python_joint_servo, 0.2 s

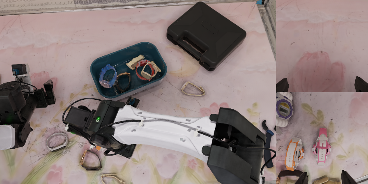R joints 67 112 89 -67 9 94, 163 24 91, 12 -7 -99, -45 -90 1, 45. L joints -1 92 23 39 -2 -1, 380 304 61, 86 2 -52, 3 -100 1, 89. Camera -20 -24 813, 42 -1 -91, -6 -100 -2
right.servo_j([1.176, 1.961, 1.556, -1.177, 0.150, 1.634])
right.gripper.move(0.045)
left.servo_j([-0.016, 1.607, 0.403, 0.674, -0.038, -0.014])
left.gripper.move(0.089)

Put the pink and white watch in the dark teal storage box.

right.servo_j([1.152, 1.988, 1.502, -1.059, 0.146, 1.645])
